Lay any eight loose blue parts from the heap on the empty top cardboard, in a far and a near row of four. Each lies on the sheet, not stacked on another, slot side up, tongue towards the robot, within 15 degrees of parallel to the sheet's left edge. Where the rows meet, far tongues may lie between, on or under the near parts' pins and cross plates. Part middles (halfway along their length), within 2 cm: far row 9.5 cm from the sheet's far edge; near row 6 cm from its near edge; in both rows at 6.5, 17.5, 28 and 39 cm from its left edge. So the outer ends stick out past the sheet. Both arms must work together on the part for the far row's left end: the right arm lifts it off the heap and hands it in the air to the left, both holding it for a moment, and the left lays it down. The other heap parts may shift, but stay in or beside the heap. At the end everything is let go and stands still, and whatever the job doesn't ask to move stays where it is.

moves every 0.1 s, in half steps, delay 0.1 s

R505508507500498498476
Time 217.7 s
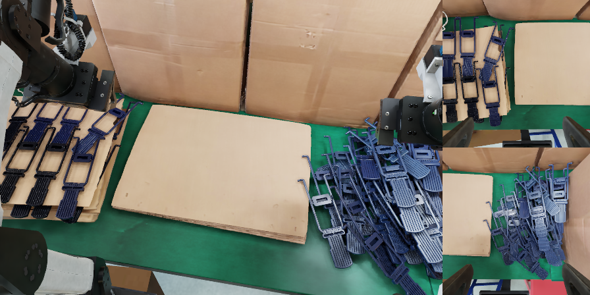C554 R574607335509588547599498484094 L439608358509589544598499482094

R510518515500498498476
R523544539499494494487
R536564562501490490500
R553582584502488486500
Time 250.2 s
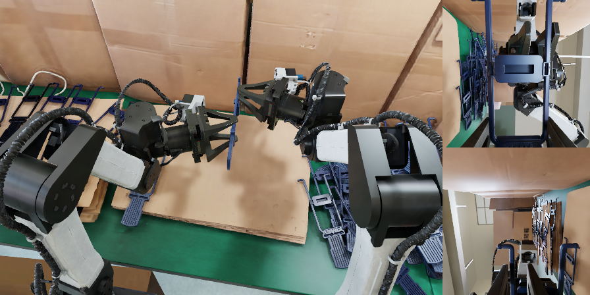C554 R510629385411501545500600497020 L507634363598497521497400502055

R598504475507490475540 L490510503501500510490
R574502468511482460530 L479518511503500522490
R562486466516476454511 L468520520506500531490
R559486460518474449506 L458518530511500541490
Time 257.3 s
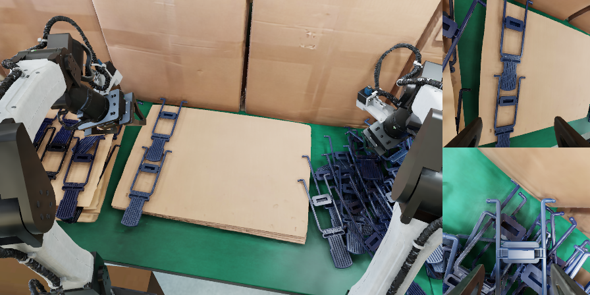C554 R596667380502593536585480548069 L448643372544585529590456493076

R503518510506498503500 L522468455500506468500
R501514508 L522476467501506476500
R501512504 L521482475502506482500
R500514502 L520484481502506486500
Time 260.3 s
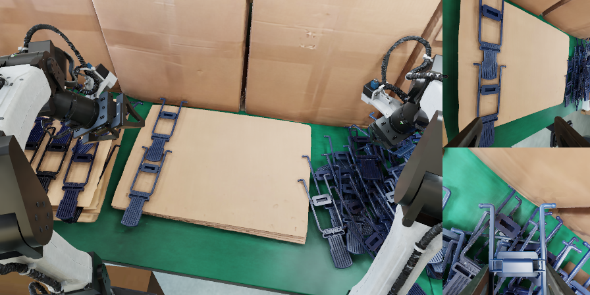C554 R597660379500592538585480548055 L450638366558577527581443490076

R495440474
R493454481
R496456486
R497456490
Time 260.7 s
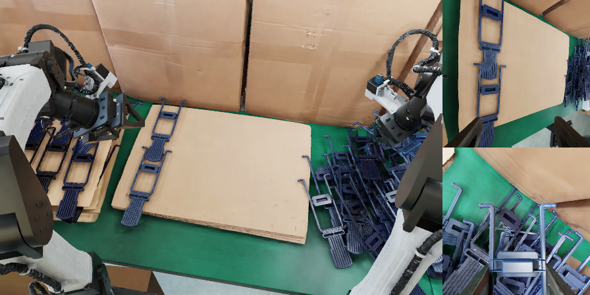C554 R596656377499593537586481548055 L450638366558577527581443490076

R499454492
R499454492505498495490
R499458496505498495490
R502468498
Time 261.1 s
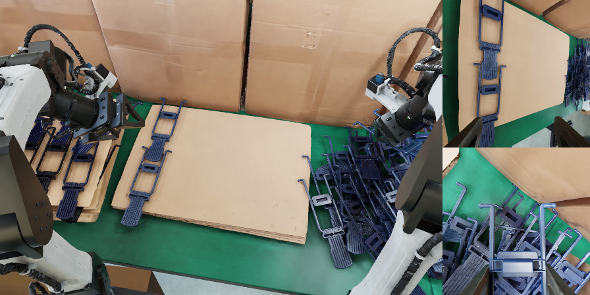C554 R596654376500593538585481549055 L450638366557577527581443490076

R502486500
R500504498
R500510498
R500510498
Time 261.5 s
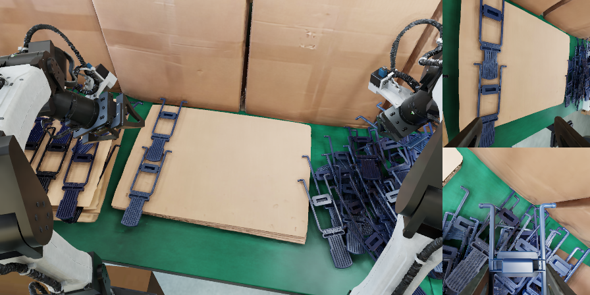C554 R596650376501592540585479549055 L450638366557577527582443490076

R500508500
R500508500
R500508500
R500508500
R500508500
R500508500
R500506500
R492506499499502506490
R486504500497504510490
R464500499497506521490
R443496499494510533490
R420490502496514547490
R404484507495516555490
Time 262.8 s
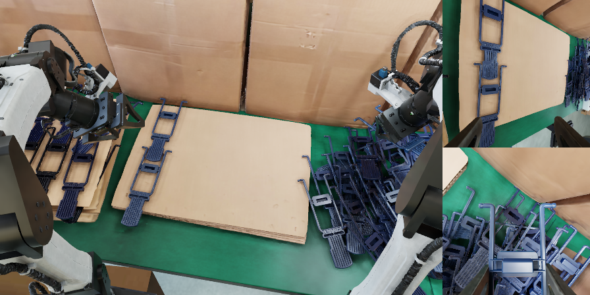C554 R594649375497593538588485546055 L450638366557577527582443491076

R390486506494518561490
R386486505494518565490
R386486505492518566490
R385484503493518568490
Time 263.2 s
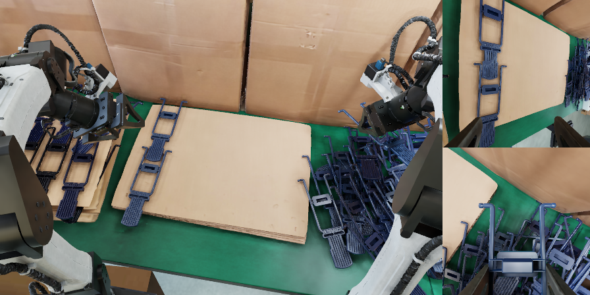C554 R582647375479590538592506538055 L450638366557577527582443491076

R383482499491518568490
R380484495491518570490
R380480494491518570490 L506500499499500496500
R382470495495518567490 L512500500499500492500
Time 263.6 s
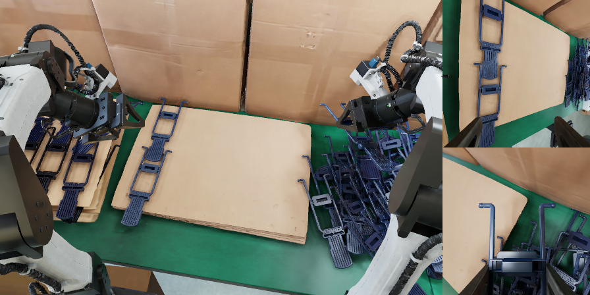C554 R568648375458583536590533529055 L450638366557577527582443491076

R386454505500520564490 L526498501498500482500
R388446511504520564490 L541494503498500470500
R391446514504520564490 L561488504497498458500
R393450514504518564490 L571484507497498450500
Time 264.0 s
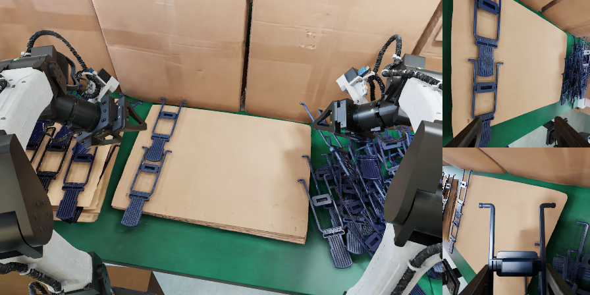C554 R554647373441571537580558517055 L452640364562575524578438493076

R393450516504518564490 L580476512501498443500
R395446516507518566490 L585472515504500441500
R397440517509518565490 L585466519504500441500
R400436519509516565490 L583460519506500439500
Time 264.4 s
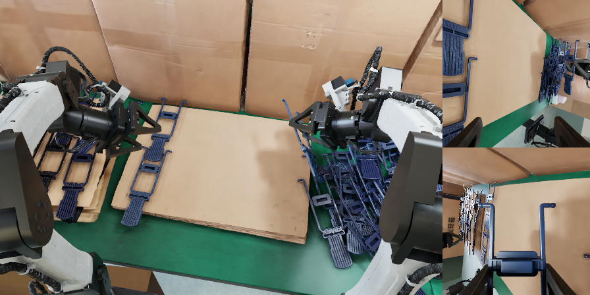C554 R539646373429556543563577505055 L462642363577561522562422500076

R402432521511516565490 L581454522508498438500
R402430521510514563490 L581452520510498438500
R404426519512514563490 L579442518512500438500
R406420518514514563490 L578430522516500439500
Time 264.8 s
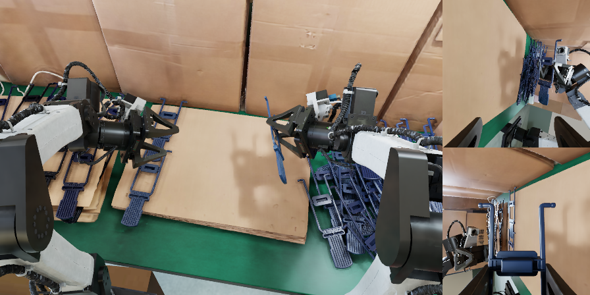C554 R525646373422537550540592494055 L473644362589541522540409508076

R416416517518514560490 L570424523521502443500
R424420518517516556490 L565420522521502447500
R440432518514516547490 L561420516524504450500
R451448514509516541490 L556428511520506455500
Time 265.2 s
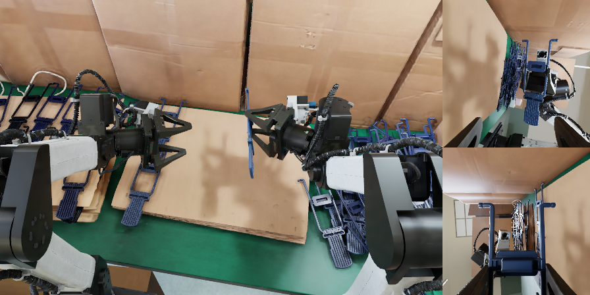C554 R511641374418516555515599493055 L482643364594522525520403510076

R467456510510514531490 L547436506519506461500
R479464509511510525490 L538438501520506469500
R489472506510508517490 L526436499523504477500
R492480503509504511490 L514438500524504485500
